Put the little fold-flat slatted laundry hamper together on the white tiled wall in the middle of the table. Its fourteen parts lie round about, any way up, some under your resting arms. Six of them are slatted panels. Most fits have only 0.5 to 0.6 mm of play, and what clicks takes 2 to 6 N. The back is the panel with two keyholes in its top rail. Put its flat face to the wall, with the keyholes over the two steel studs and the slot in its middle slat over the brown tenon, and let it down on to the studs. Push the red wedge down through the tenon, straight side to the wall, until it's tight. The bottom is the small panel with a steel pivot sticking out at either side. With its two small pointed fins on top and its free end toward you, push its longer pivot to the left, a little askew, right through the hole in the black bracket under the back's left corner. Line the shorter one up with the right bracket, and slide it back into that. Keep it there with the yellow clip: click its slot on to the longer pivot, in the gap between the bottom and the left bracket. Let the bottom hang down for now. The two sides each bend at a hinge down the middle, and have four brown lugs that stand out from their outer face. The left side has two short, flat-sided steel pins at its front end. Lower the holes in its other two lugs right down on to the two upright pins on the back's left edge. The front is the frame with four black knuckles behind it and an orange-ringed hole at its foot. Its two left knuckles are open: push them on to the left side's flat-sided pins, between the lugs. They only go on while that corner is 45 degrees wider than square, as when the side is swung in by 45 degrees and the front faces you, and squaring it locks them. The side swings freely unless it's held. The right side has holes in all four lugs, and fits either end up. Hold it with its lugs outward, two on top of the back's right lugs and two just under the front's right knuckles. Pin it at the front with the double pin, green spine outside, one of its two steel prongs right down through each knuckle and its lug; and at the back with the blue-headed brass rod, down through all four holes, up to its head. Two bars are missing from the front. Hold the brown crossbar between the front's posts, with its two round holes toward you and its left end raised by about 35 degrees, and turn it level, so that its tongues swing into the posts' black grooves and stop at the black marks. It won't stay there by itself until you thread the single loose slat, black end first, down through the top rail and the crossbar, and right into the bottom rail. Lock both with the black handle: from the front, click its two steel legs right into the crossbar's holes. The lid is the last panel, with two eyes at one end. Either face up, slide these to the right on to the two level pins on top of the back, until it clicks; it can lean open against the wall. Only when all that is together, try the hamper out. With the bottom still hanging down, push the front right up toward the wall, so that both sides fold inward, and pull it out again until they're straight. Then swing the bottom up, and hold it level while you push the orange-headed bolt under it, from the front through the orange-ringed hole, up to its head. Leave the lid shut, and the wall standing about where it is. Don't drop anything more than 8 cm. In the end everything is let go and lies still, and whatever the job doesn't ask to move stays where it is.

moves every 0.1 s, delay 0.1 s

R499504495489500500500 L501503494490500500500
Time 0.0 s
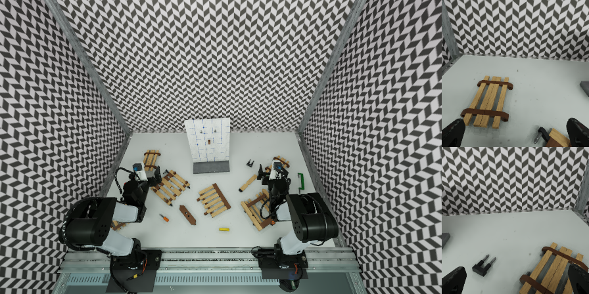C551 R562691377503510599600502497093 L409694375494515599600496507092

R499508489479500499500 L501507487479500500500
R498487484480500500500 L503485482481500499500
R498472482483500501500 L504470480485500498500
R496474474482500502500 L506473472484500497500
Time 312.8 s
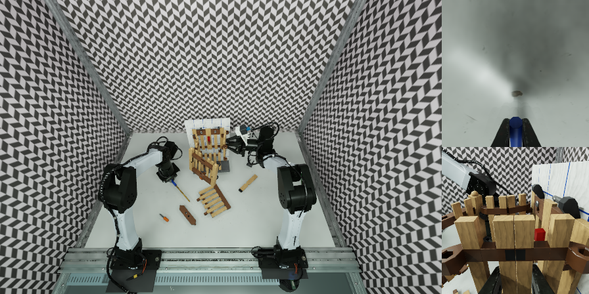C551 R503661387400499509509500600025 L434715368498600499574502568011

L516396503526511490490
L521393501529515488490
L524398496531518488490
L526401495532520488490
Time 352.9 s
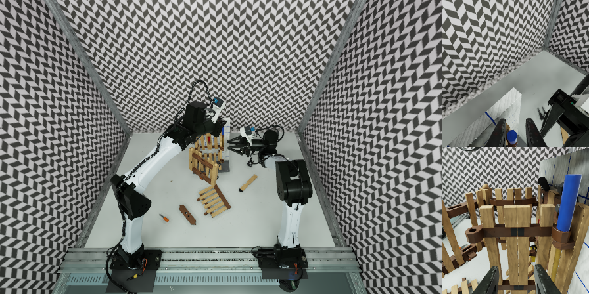C551 R507663387400497499499500600032 L504638399559541569576500435017

R501504500
R501502500
hold
R501500502
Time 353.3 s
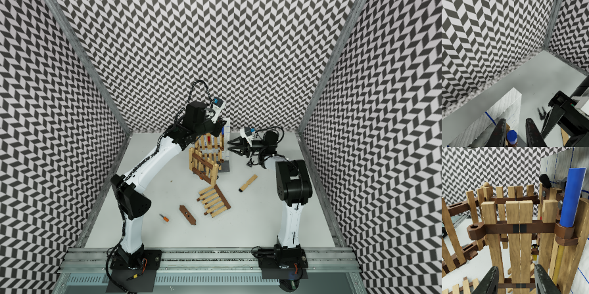C551 R507665386400498499499501600032 L504638399559541569576500435017

R501499502
R501499502
R501499502
hold
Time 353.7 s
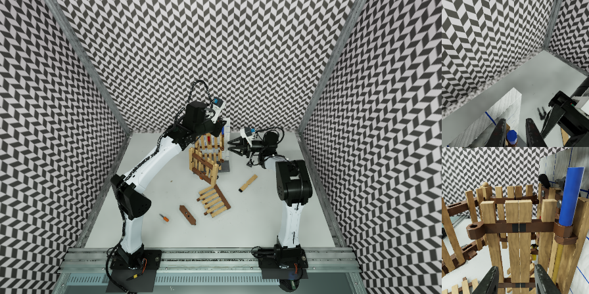C551 R508665386400497500500501600032 L504638399559541569576500435017

hold
hold
hold
R513501498495502498492
R527503497491504497492
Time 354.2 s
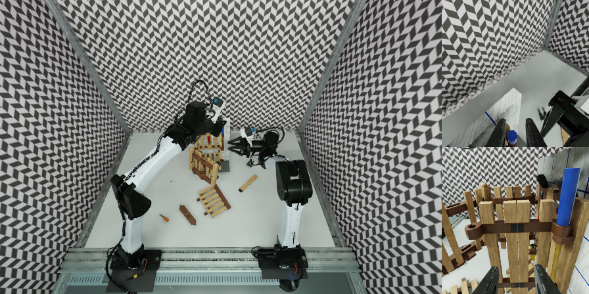C551 R508665387400497501501502600029 L504638399559541569576500435017

R539500500481512496495
R544491502475518495500
R540492508469525492500
R537503514463530489500
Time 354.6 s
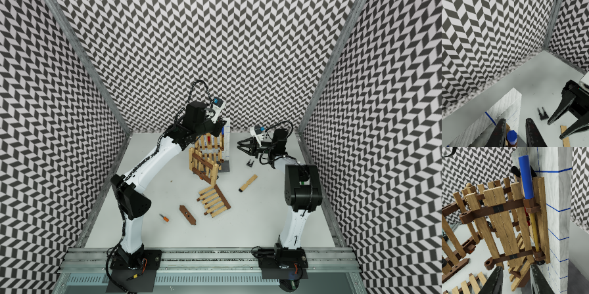C551 R523665390402504521521525595025 L504638399559541569576500435017

R540520518459534485500
R546532518456537481500
R556539510458537477500
R564540502461535474500
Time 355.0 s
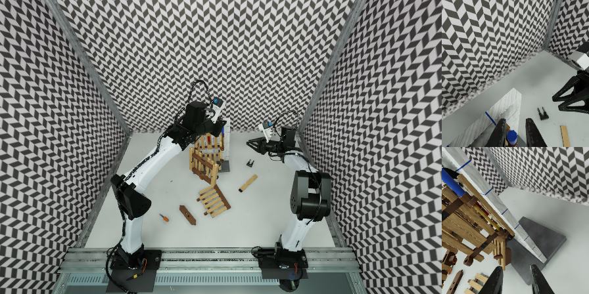C551 R537674398419534548558552562025 L504638399559541569576500435017

R570538490465531472500
R573538482467528472500
R573538473469523473500
R572539467470520474500
